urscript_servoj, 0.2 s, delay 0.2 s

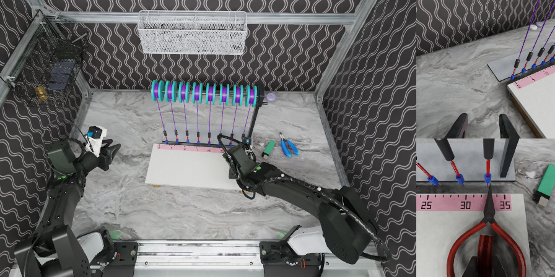R joints 42 78 43 -23 26 38, 290 -155 93, 64 -3 -77, -8 -100 -2, 14. L joints 21 62 30 0 47 24, 322 298 182, 81 -45 -37, -49 -87 0, 32. Camera -138 -21 921, 55 -1 -83, 0 -100 1
servoj([0.7245, 1.3654, 0.7451, -0.4006, 0.4576, 0.6600]) # right
rq_move(216) # right
servoj([0.3605, 1.0737, 0.5315, -0.0028, 0.8237, 0.4215]) # left
rq_move(165) # left

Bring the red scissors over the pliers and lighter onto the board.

servoj([0.7102, 1.4237, 0.7163, -0.3459, 0.4497, 0.6472]) # right
rq_move(143) # right
rq_move(166) # left
